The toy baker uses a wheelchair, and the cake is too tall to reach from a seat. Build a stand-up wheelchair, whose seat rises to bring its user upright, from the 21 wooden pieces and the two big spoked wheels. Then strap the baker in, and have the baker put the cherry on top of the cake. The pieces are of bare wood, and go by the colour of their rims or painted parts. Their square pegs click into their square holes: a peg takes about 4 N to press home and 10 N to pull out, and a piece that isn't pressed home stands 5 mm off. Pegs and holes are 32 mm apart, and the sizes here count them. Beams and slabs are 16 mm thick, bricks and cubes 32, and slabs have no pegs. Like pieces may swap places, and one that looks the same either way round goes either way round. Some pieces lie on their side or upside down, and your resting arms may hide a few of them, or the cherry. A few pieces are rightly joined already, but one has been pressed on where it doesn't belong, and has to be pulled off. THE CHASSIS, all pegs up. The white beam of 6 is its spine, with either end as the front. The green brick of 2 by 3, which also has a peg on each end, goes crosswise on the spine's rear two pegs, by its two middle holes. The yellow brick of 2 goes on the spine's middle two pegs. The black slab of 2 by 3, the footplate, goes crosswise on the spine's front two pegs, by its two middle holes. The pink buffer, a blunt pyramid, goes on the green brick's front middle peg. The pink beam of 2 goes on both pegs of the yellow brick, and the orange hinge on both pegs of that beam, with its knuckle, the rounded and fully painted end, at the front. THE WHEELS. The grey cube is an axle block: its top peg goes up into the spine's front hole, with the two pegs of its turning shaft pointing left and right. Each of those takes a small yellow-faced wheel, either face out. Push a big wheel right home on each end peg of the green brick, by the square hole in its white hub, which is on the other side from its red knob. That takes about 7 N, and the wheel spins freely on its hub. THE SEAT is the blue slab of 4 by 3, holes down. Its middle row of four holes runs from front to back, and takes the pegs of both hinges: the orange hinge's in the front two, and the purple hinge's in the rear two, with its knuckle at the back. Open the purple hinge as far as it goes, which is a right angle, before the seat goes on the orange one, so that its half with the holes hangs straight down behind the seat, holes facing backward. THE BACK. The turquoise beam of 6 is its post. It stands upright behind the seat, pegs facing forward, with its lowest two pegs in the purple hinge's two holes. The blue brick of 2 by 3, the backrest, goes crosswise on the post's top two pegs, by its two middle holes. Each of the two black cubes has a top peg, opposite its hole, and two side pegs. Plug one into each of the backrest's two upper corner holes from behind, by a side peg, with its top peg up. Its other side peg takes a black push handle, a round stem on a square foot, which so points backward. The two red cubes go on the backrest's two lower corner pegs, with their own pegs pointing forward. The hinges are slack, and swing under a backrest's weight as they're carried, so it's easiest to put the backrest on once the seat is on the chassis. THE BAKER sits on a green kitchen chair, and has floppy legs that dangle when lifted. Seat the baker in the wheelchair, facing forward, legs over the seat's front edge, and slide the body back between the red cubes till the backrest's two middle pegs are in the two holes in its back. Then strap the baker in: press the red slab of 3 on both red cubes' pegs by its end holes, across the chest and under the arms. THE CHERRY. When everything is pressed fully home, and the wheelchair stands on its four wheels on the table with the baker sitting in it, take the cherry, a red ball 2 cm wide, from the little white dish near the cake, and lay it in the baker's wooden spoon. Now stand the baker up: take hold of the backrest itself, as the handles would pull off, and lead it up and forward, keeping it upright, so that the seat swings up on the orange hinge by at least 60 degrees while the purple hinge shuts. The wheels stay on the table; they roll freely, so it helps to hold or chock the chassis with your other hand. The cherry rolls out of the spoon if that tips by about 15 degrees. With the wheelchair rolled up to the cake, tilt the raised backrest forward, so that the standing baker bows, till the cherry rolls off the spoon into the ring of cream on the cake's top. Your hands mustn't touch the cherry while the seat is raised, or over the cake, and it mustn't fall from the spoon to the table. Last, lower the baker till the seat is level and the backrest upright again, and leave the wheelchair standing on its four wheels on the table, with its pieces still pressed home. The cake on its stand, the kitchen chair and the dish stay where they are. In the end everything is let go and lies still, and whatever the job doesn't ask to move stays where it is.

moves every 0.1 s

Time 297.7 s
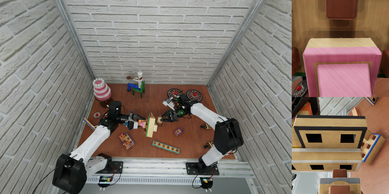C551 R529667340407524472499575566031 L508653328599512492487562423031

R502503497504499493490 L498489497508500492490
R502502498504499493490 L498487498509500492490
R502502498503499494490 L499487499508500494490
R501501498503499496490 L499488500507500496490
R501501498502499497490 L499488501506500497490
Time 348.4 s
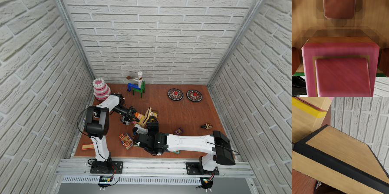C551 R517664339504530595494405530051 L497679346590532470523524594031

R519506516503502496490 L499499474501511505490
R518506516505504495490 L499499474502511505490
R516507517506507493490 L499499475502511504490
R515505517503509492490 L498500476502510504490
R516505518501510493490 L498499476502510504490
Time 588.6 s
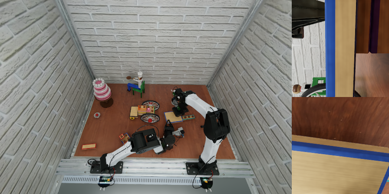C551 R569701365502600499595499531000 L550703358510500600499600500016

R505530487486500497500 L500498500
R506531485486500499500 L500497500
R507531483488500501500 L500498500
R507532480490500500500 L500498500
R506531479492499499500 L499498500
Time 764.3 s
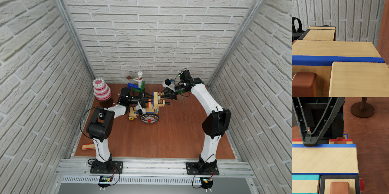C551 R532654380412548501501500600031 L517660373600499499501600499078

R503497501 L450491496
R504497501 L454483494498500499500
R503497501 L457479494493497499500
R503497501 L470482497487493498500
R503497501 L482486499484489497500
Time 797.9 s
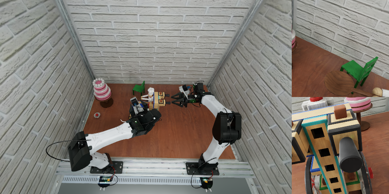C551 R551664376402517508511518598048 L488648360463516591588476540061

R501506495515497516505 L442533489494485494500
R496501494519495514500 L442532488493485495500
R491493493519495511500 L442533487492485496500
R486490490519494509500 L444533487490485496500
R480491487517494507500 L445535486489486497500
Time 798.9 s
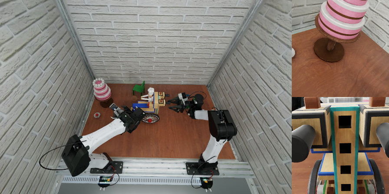C551 R546668371400500500500502600051 L458664356441536572566470569061

R500496502503502501500 L450529471487484498500
R500497502502502501500 L455526471488485498500
R500497502502502501500 L456527467488484498495
R500499503 L456527464488484498495
R500500503 L459526464488485499500
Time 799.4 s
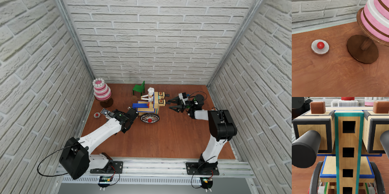C551 R546667370400500500500500600051 L444673350432547556549473583057

R500501504 L460527462487484499500
R500501504 L461528461487484498500
R500502504 L462529460486484499500
R500501504 L464530457486484499500
R500501504 L466529455486484498500
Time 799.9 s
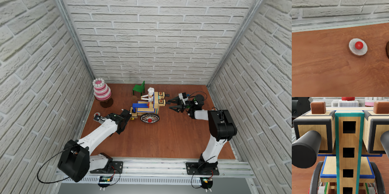C551 R546667370400500499499500600051 L434681342427555540533478592057

R500501504 L468527455487484498500
R500501504 L470526452487483498500
R500501504 L472526450487483498500
R500501504 L475523451487484498500
R500501504 L477520451487485498500
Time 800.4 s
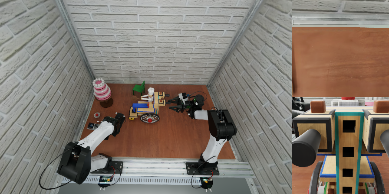C551 R546667370400500500500500600051 L424691330425563519512485598057

R500500503 L481517454488486499500
R500500503 L483516455488487499500
R500500502 L485514458488489500500
L488509464489491501500
L489507466489493501500
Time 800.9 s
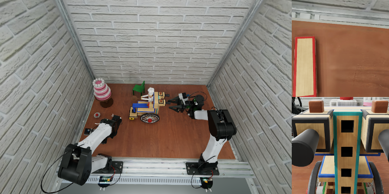C551 R546667370400499500500500600051 L421696322426567507500489599057

L490506467489493501500
L489506466489493501500
L490506466489493501500
L490506466489493502500
L491505466489493502500
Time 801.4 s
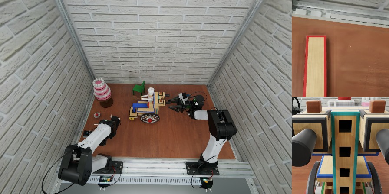C551 R546667371400499502502500600051 L420698319427569502494491599057

L491504468489494502500
L492503470490495502500
L492502472490496502500
L493501473490497503500
L493500474490497503500
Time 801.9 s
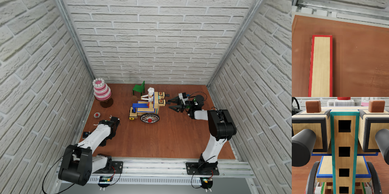C551 R546667371400499502502500600051 L419699318428569500491491599057

L493500475490498503500
L493501475490498503500
L493501475490498503500
L493501475490498503500
L493500475490498503500
L493500475490498503500
L494499479491498502500
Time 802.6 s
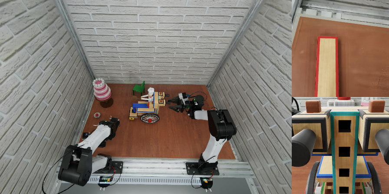C551 R546667371400499502502500600051 L419699316427569498491494599057

L494499482493498502500
L494499482493498502500
L495499482493498502500
L495499482493498502500
L495499482492498502500
L495499482492498502500
L495499483492498502500
L495499483493498502500
L495499483493498502500
L495499483493498502500
L495499483493498502500
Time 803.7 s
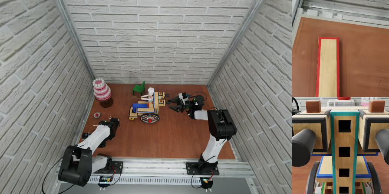C551 R546667371400499502502500600051 L419699316428569498491494599057

L495499483492498502500
L496499485493499502500
L497499489495499502500
L498499492497500501500
L498499493497500501500
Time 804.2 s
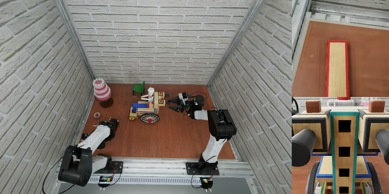C551 R546667371400499502502500600051 L418699313427568494490497599057

L498499493497500501500
L498499494497500501500
L498499494497500501500
R488500502 L498514494496500501500
R477500503499501501500 L498526494495500501500
R471499505 L498533495495500501500
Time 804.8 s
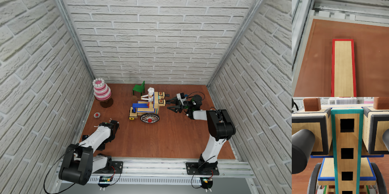C551 R542668370400499500500502600051 L417703311426567491489501599057

R478496507 L499526501
R483496510502503501500 L494520504
R486495511503503501500 L490515504503500500500
R485495509503503501500 L488513502
R489495508503502501500 L492508504
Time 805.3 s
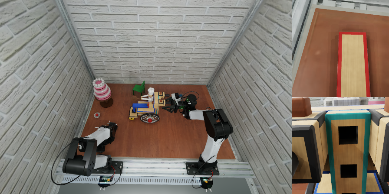C551 R534669370400499500500504600051 L415711309428568488486503599057

R491494508503502501500 L492505506501503502500
R492494508503502500500 L491504504500503502500
R491494507503502500500 L490505502500503503500
R490494506503502501500 L490504502500503503500
R491492506504502501500 L490503503500503503500
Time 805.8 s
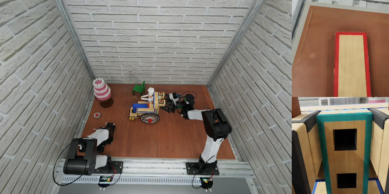C551 R531669371400499501501504600051 L413714310428569489487502599057

R491492506504502501500 L490502503500502503500
R494492506504501501500 L492501503500503503500
R496493506504501501500 L494499503500503503500
R498493506504501501500 L496498503500502503500
R499494505503501501500 L496497502500502504500
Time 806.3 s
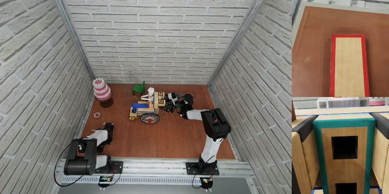C551 R529669371400499502502504600051 L412715310429569490488502599057

R499493505503501501500 L496497502500501504500
R499493505503501501500 L496497501500501504500
R499493505504501501500 L496497501500501503500
R499493505504501501500 L496497501500501503500
R499493505504501501500 L496497501500501503500
R499493505504501501500 L496497501500501503500
R499493504503501501500 L496497501500501503500
R499494504503500501500 L496497501500501503500
R499496502 L497497501500501503500
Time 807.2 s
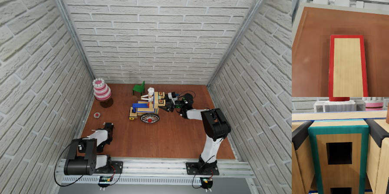C551 R529668372400499502502503600051 L411715310428569490489502599057

R499497501 L497497501500501503500
R500497501 L497498500500501503500
R500496500 L497498500
R500496500 L497498500
R500496500 L497498500
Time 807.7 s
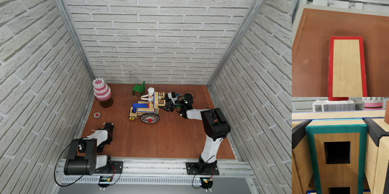C551 R529668372400499502502503600051 L411715310428568491489502599057

R500496500 L498498500
R500496500 L498498500
R500496500 L498498500
R500497500 L498498500
L498498500
L498498500
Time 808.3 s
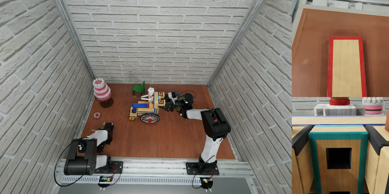C551 R529667373400498502502500600051 L411715310428568491489502599057

L498498500
L498498500
L498499499
hold
hold
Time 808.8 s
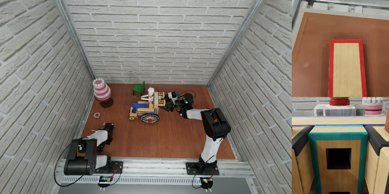C551 R529667373400498502502501600051 L411715310426567491489502599057

hold
hold
R500500500500500499460 L500500501500500500460
R500500500500500499460 L500500500500500500460
R500500500500500499467 L500500500500500500463
